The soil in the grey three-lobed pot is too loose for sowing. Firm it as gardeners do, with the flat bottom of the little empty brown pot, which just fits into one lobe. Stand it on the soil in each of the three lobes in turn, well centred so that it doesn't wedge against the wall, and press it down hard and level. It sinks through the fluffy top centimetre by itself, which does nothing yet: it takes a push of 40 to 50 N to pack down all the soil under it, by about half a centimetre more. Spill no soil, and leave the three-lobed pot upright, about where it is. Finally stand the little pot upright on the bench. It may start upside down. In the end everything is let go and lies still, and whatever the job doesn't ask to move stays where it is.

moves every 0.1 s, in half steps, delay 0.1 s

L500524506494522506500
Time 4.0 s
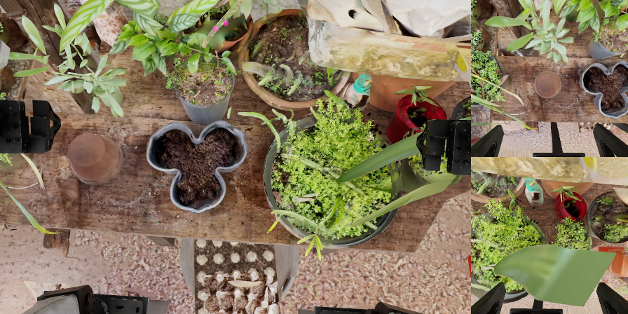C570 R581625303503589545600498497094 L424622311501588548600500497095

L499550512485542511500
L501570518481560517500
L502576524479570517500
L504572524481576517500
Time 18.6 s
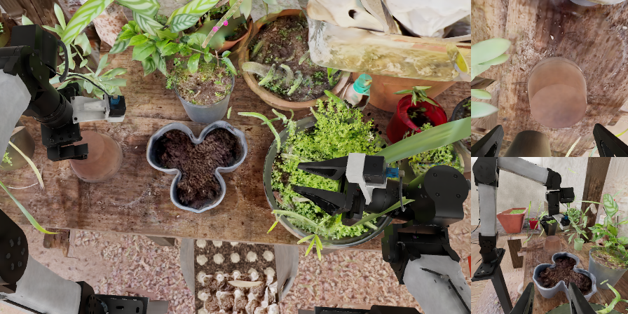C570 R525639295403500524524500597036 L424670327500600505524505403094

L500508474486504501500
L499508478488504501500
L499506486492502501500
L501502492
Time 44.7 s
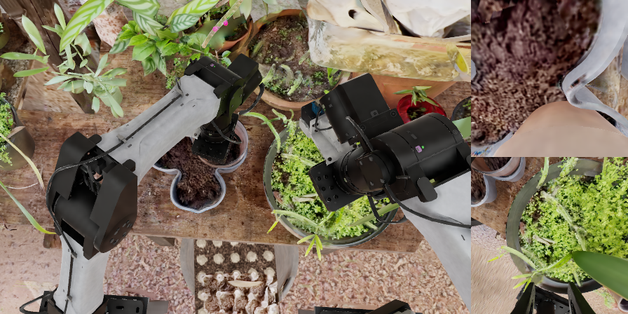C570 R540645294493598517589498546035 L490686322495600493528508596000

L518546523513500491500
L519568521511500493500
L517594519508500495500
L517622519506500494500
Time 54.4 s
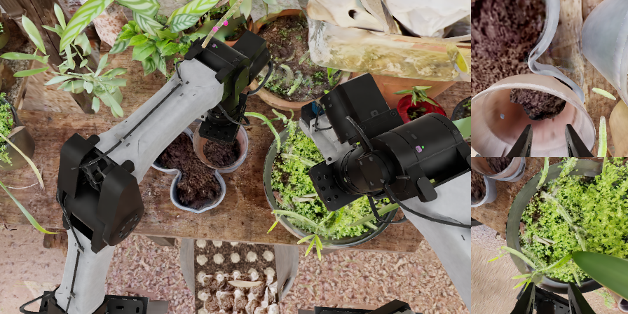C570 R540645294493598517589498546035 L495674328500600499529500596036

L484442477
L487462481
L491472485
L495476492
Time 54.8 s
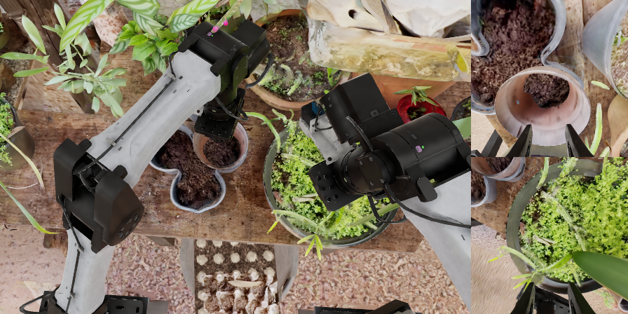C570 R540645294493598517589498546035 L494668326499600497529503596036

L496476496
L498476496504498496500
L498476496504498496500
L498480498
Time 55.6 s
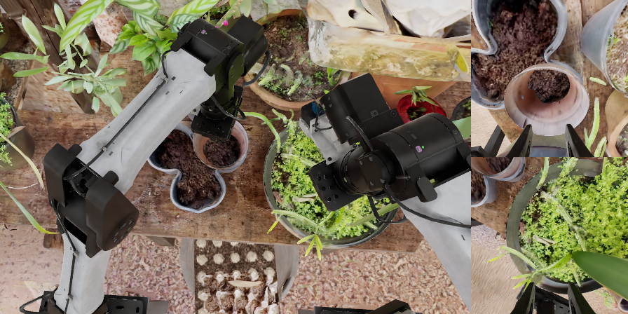C570 R540645294493598517589498546035 L493664325500600499528501596036

L500506500
L500504500
L500506500
L500504500
L500504500
L500504500
L500504500
L487506457514502497500
L472506412531502492500
L474498412537500488500
L502474466548500479500
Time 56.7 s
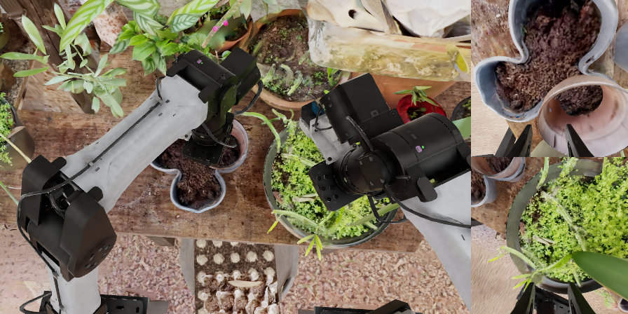C570 R540645294493598517589498546035 L487669311496600497530504595036

L522508530539496481500
L517560547523496492500
L517576547514496497500
L515570545512498497500
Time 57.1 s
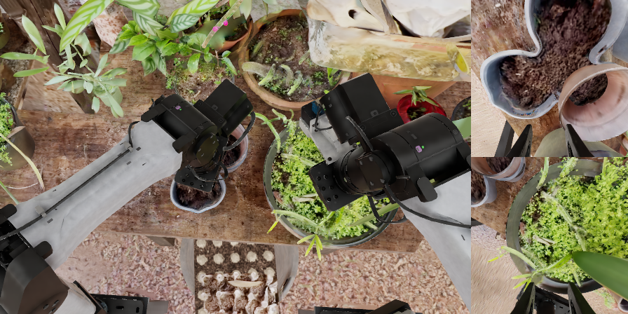C570 R540645294493598517589498546035 L488671308504599511530488595036

L509546541512498497500
L506526536512498499500
L504512530510498499480
L500510524508498501480
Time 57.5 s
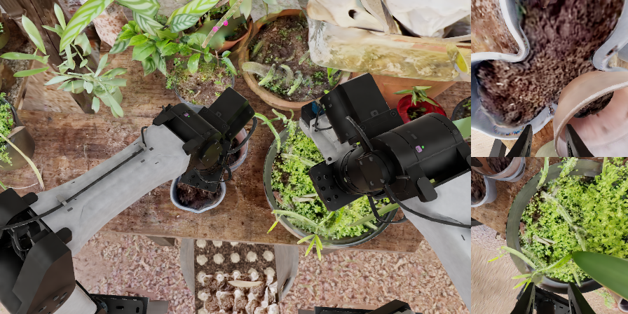C570 R540645294493598517589498546035 L490677310506599513529485594032

L497510520506498502489
L495512518
L493512516
L493510514
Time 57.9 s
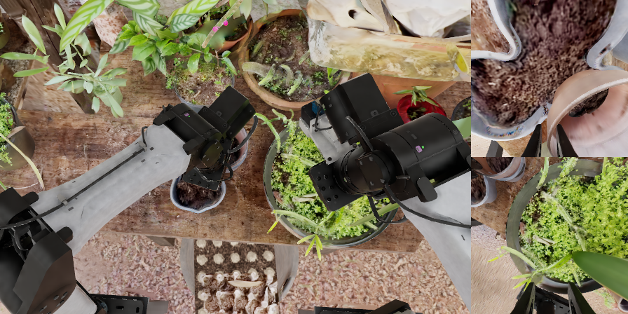C570 R540645294493598517589498546035 L491678312507599515529483594017

L495504510502498502484
L498500506500500502484
L500496502
hold
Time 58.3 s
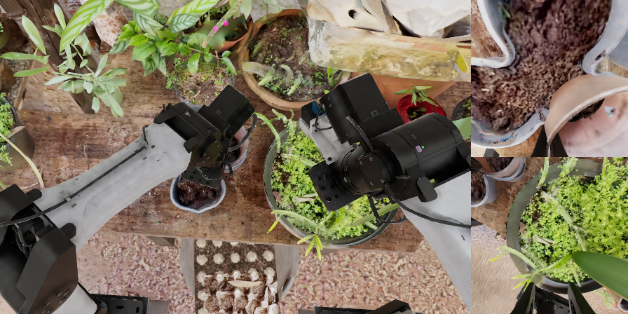C570 R540645294493598517589498546035 L490678313506598517528482594005

L498496500
L498496500
L498476498
L498456498
L496448498
L496448496
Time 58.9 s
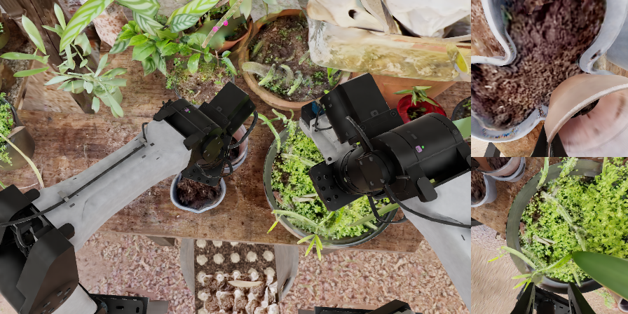C570 R540645294493598517589498546035 L490676313505599516528483594004

L494464494
L494474494
L496478496
L500478500
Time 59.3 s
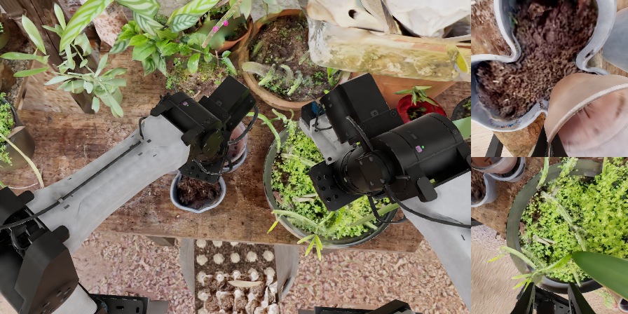C570 R540645294493598517589498546035 L489673313504599515528485595004

L502478500
L504478502
L504480502
L502484500
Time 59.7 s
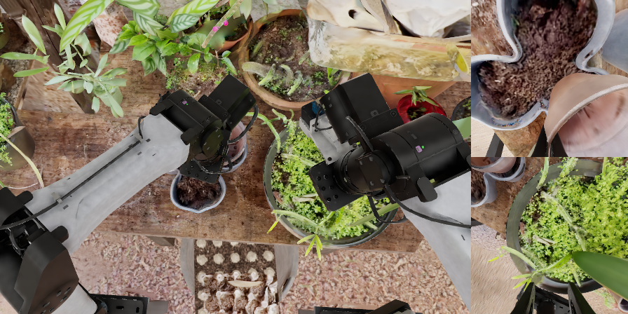C570 R540645294493598517589498546035 L489672313504599515528485595004

L500488498
L500490498
L502492500
L502494500
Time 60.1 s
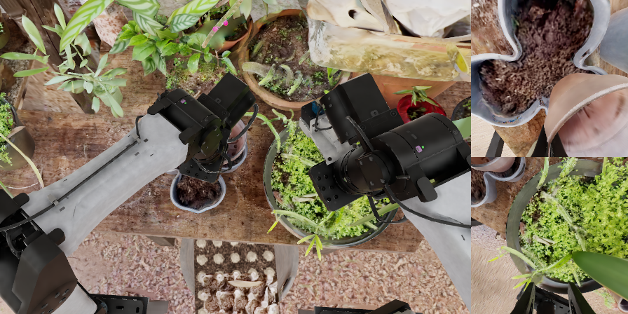C570 R540645294493598517589498546035 L489671313504599515528484595004

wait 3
L502512500504500502497
L502522498506500504497
L502532498506500504497
L500540498
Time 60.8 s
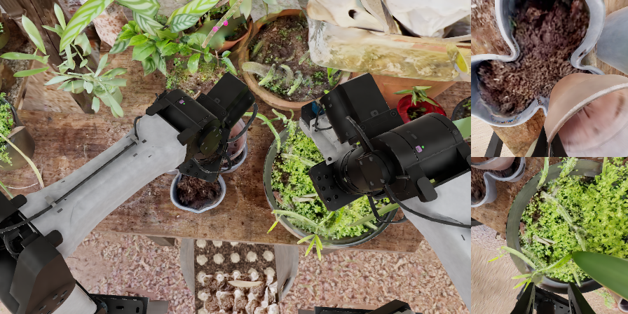C570 R540645294493598517589498546035 L489671313504598517528483594004

L502536498
L504530500
L504524500
L502520498
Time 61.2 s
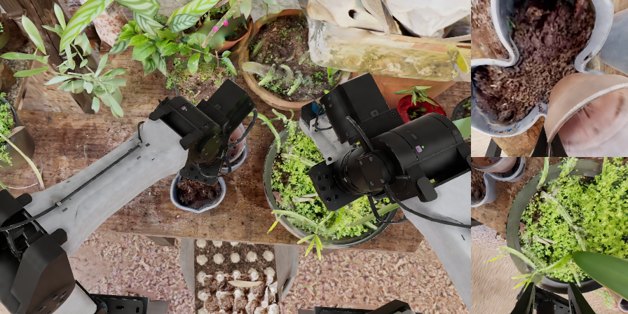C570 R540645294493598517589498546035 L489674313504598518529482594004

L502520496
L500520494
L500520494
L499520492
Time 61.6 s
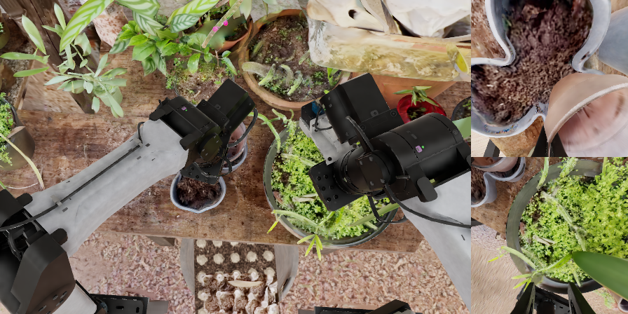C570 R540645294493598517589498546035 L489674314504598519529481594004

L500516494
L500512498
L500508500
L498508500
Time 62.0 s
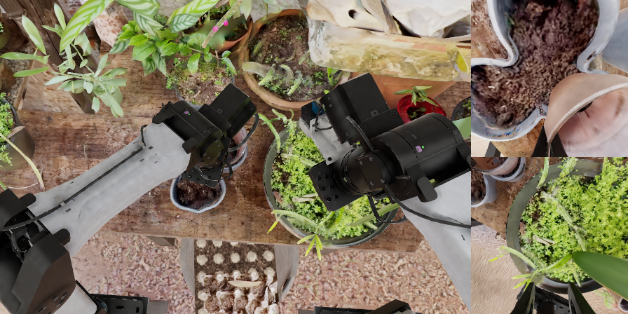C570 R540645294493598517589498546035 L489675313503598519529481594004

L498506498
L500504500
L500504500
L500504500
hold
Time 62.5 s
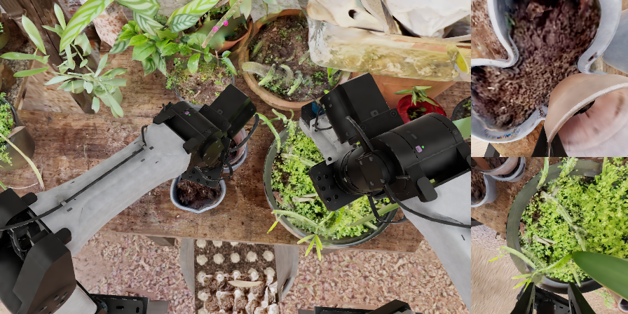C570 R540645294493598517589498546035 L489676313503598519528481594004

hold
hold
hold
L500500500500500500533
L500502500500500500533
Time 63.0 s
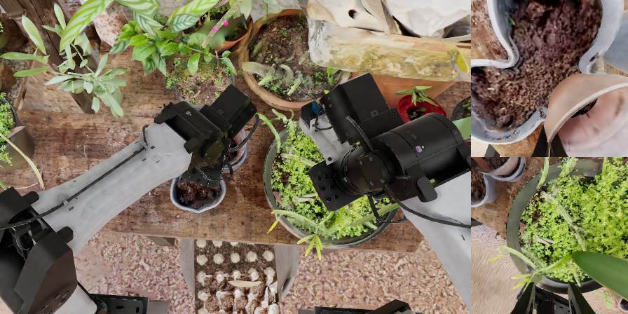C570 R540645294493598517589498546035 L489676313503598518528482594009

L500500500500500500523
L500496500
L496458498498500496500
L492422495494500494500
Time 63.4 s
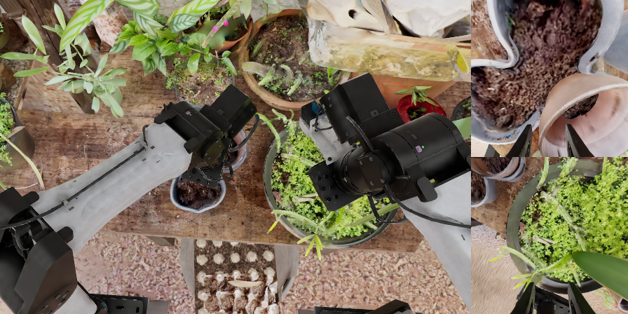C570 R540645294493598517589498546035 L489676313502598518528482594036

L494404494496500494500
L493404489496500494500
L491434491488502499500
L492456501480502503500
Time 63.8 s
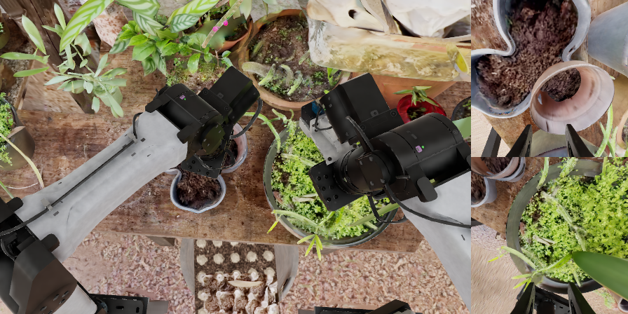C570 R540645294493598517589498546035 L490665314504598519528481594036

L508482535472502506494
L518512559463502510494
L517540551465502510480
L504554530469504508483
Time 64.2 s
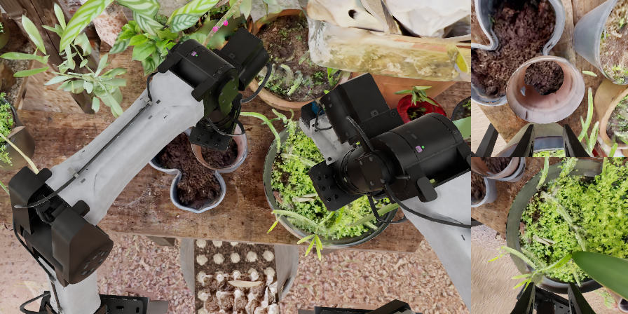C570 R540645294493598517589498546035 L495662324502599511527489596027

L490570497476504504477
L493582491484504501486
L495592492492504497500
L502590500496502494500
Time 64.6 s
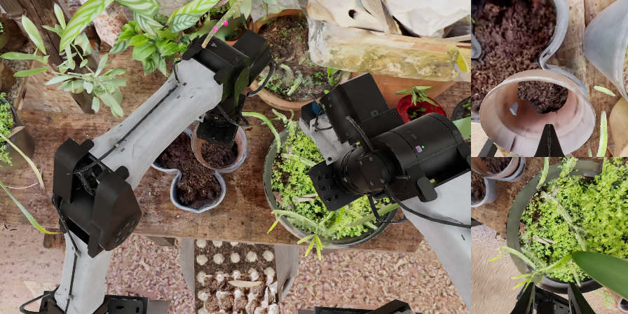C570 R540645294493598517589498546035 L494674326496600499528502596000

L509572511503502490500
L513558517505502488500
L509554515505502490500
L507554511503500492500
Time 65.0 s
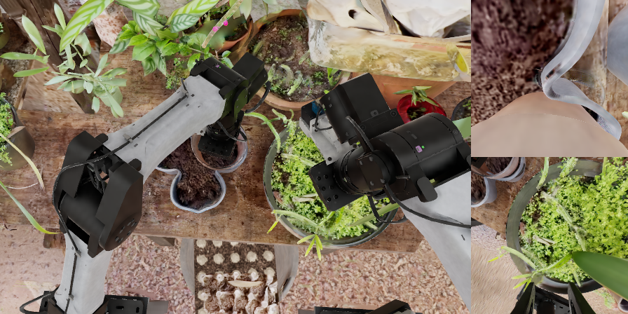C570 R540645294493598517589498546035 L493687325497600498528502596000

L504566506500500494500
L504580506
L502606504
L502630504
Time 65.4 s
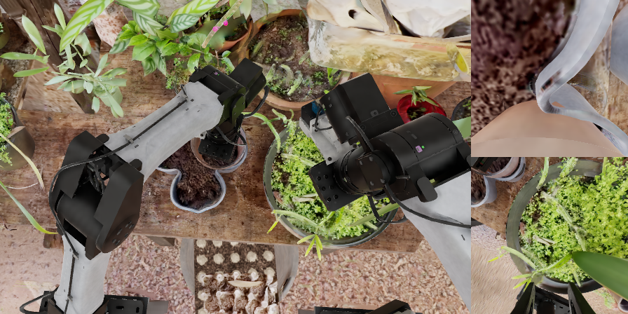C570 R540645294493598517589498546035 L494689325499600501528499596000

L502656504494500500500
L504676506494500500500
L505694508494500500500
L503720508492500499500
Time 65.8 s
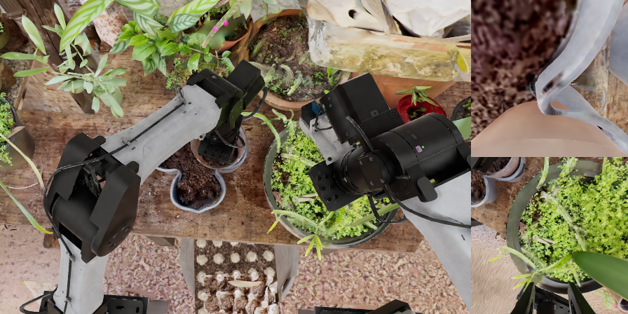C570 R540645294493598517589498546035 L494689325500600503528497596000

L503722508492500499500
L503724508492500499500
L503724508492500499500
L503724508492500499500
L503724508492500499500
L503724508492500499500
L504724506492500499500
L503724508492500499500
L503724508492500499500
L504724506492500499500
L503724508492500499500
L504724506492500499500
L503724508492500499500
L503724508492500499500
L503724508492500499500
L504724506492500499500
L503680508492500499500
L504636506492500499500
L504592506492500499500
L504548506492500499500
L504506506492500499500
L500474502490500501500
L498432500492500499514
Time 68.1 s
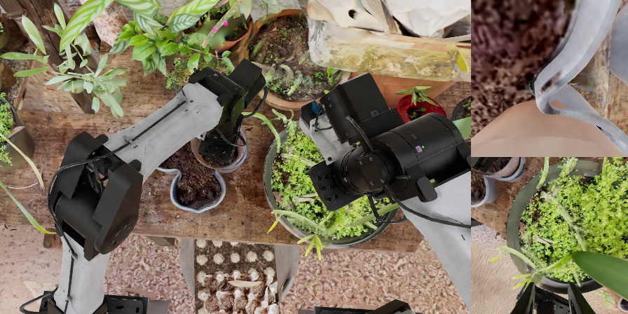C570 R540645294493598517589498546035 L494689326499600501528499596000

L494392496494500498510
L485380485494500500533
L478384476492500501524
L474406472490500501514
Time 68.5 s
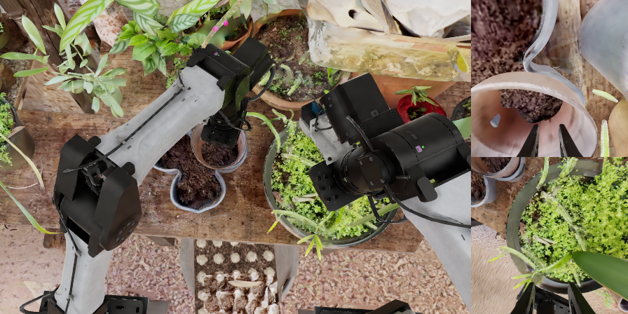C570 R540645294493598517589498546035 L496676329500600503528497596029

L476422472490500501500
L478452474490500501500
L481470479492502501500
L485484483492502499500
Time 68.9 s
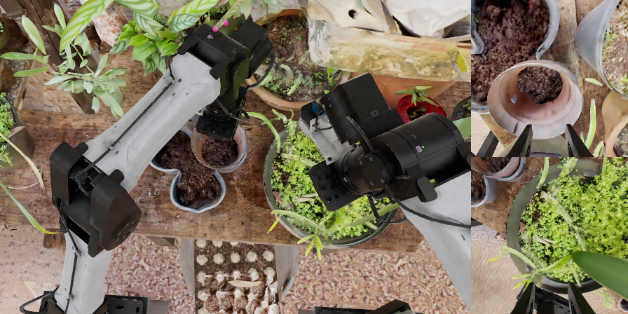C570 R540645294493598517589498546035 L495667327499600501528499596036

L489484489
L490484493
L492484493
L494484496
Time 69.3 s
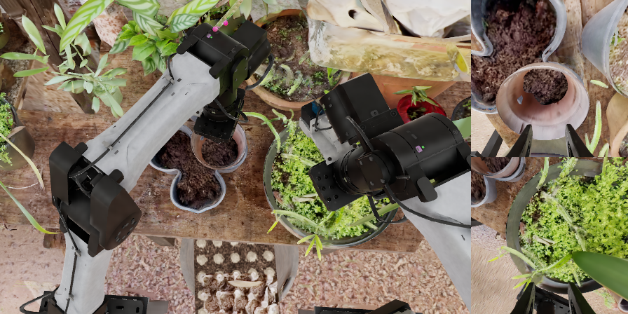C570 R540645294493598517589498546035 L493666326498600499529501596036

L498486496
L500488498
L500490498
L500490500
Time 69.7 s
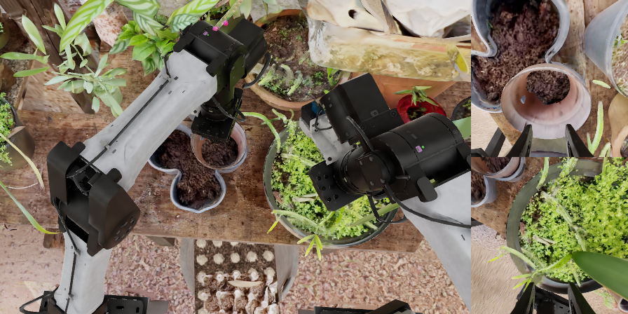C570 R540645294493598517589498546035 L493666325499600497529503596036

L500492500
hold
hold
hold
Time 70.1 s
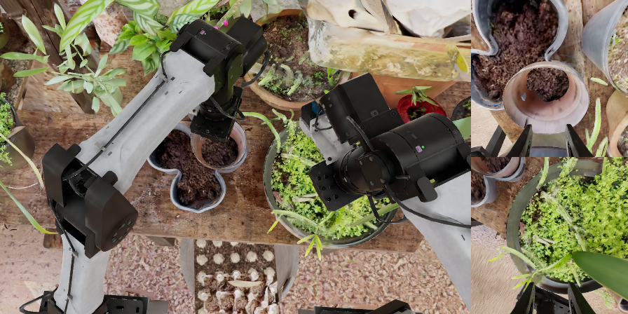C570 R540645294493598517589498546035 L493664325500600498529501596036

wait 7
L483504457516498497500
L468506412531498492500
L468504410537498488500
L503490458543500481500
L525528518533498484500
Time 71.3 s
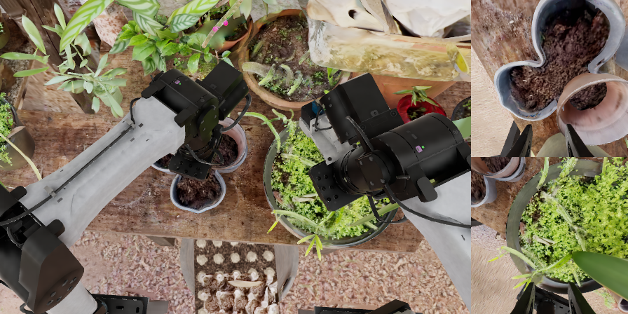C570 R540645294493598517589498546035 L485665308501600505530495595036

L525576538518496495500
L523588540510496499500
L520582535508498501500
L516558529506498500500
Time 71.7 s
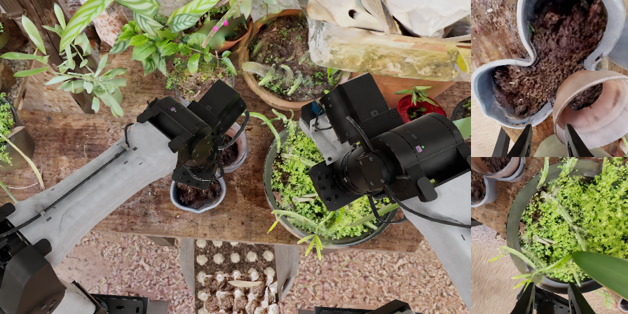C570 R540645294493598517589498546035 L487673310505599514529485595036

L512540523
L509526517504498500480
L503524512502498502480
L499524508500498504489
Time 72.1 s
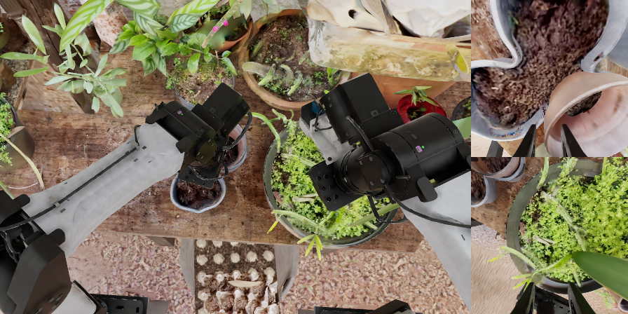C570 R540645294493598517589498546035 L489676312507598516529483594022

L498524506
L496524504
L496524504
L496520504500498504484
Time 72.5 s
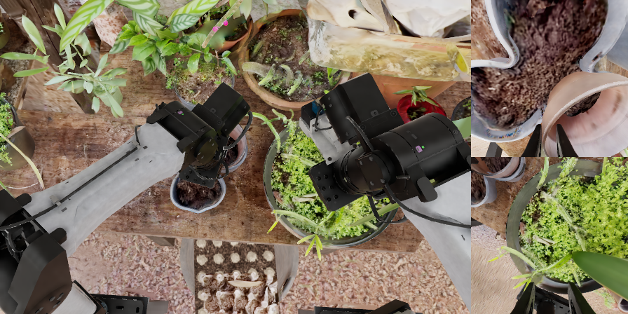C570 R540645294493598517589498546035 L489677313507598516529482594017

L498510504500498502484
hold
L496502500
L496498500
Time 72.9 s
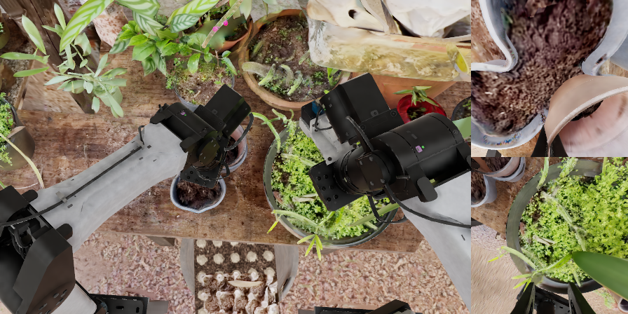C570 R540645294493598517589498546035 L489678313506598516529483594004

L496496500
L496468500
L496442500
L496416500
L498402498
L484420467500504502497
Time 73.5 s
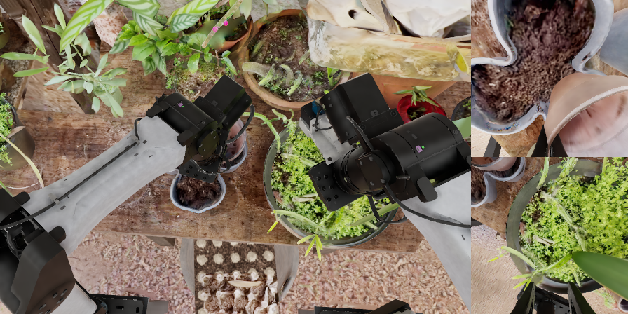C570 R540645294493598517589498546035 L489671314506598517528482594004

L468444438498506502497
L454468409496510502497
L451476400498512500497
L462484407500512498497
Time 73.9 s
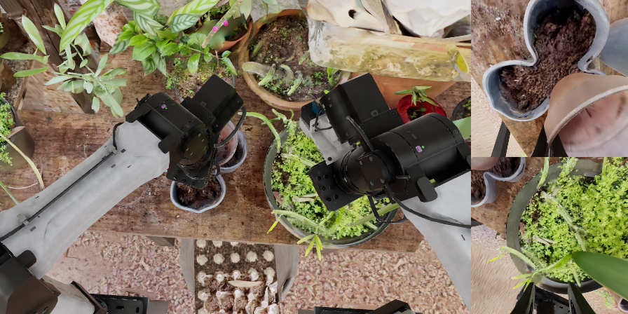C570 R540645294493598517589498546035 L484666307504599515528484595004

L471490420502512496497
L482490441502510496497
L489488457504508496497
L498484476504506494497
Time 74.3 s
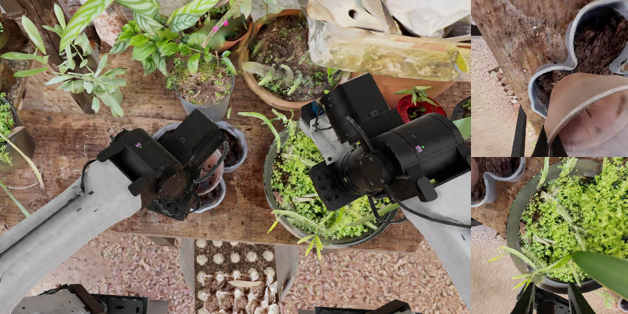C570 R540645294493598517589498546035 L477666295504599514532485593004

L503484484504506494497
L505484490504506494497
L507484492504506494497
L507484492504506494497
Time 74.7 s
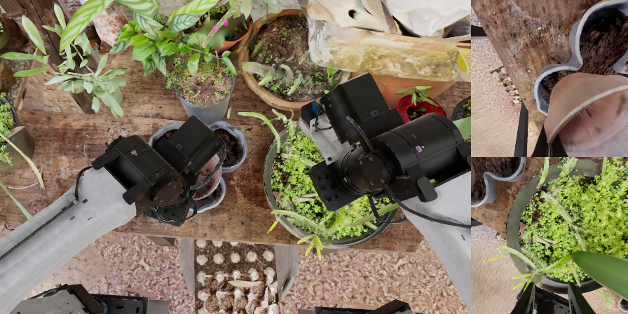C570 R540645294493598517589498546035 L477667294504599514533485593004

L508482495504506494497
L506484494502504496497
L504490496
L504496498
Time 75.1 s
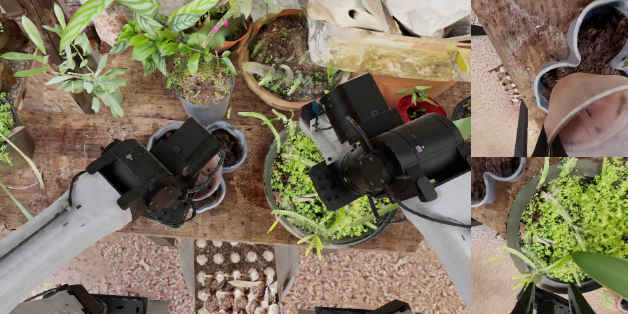C570 R540645294493598517589498546035 L477665293505599516534483593004

L504496498
L502496498
L502496498
L502496500
L502496500
hold
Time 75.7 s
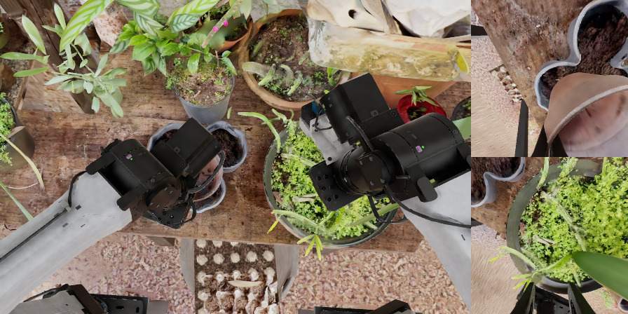C570 R540645294493598517589498546035 L477665293506599516534483592004

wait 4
L502522500
L504542498502500502497
L504560498
L502570498
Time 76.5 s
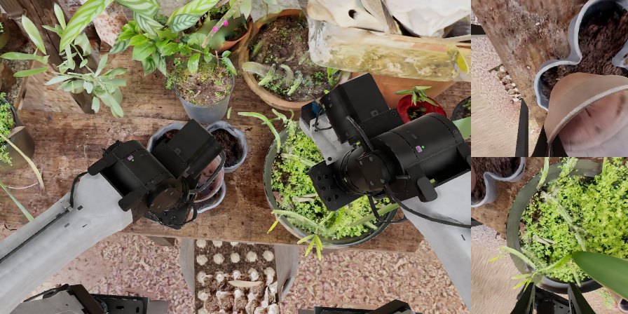C570 R540645294493598517589498546035 L478667292506599515535483592004

L502556506
L503544508
L503528508
L502522506
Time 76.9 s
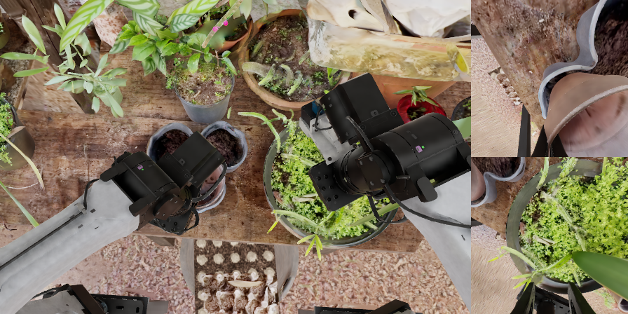C570 R540645294493598517589498546035 L478673292506599515536483592004

L498518504
L496518502
L494520500
L494520500
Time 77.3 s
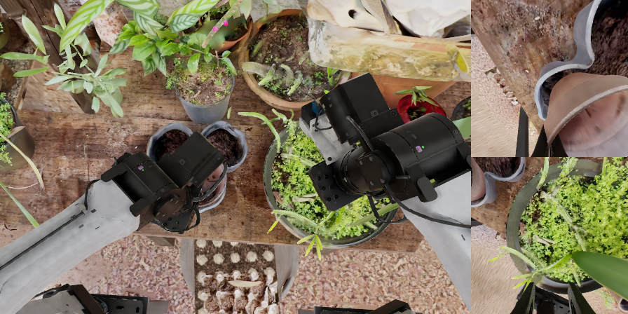C570 R540645294493598517589498546035 L479674292507598516536482592004

L494516500
L496508502
hold
hold
